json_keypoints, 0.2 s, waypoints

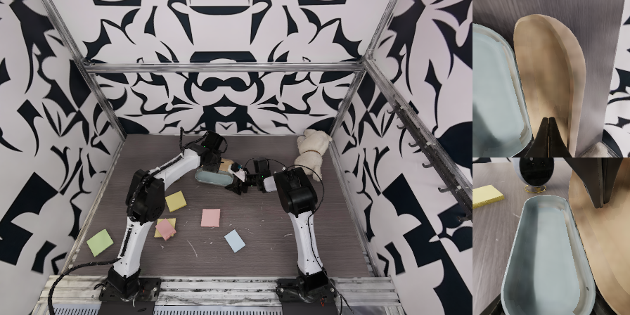R 450 -27 12, 21 90 -39, 97 -23 0, 74. L 507 35 80, 49 -13 -86, 84 -21 51, 0. Camera -118 -66 901, 62 1 -78, 1 -100 0
{"right": {"points": [424.2, -134.4, 58.4, 404.1, -16.1, 11.7, 495.3, -37.5, 12.0]}, "left": {"points": [447.8, 50.5, 183.2, 515.0, 32.9, 84.9, 498.2, 37.1, 74.7]}}

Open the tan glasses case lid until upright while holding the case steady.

{"right": {"points": [424.0, -135.2, 56.7, 420.9, -21.3, 10.8, 472.9, -32.4, 10.4]}, "left": {"points": [450.9, 49.9, 187.2, 523.0, 32.7, 92.3, 506.8, 36.8, 81.3]}}
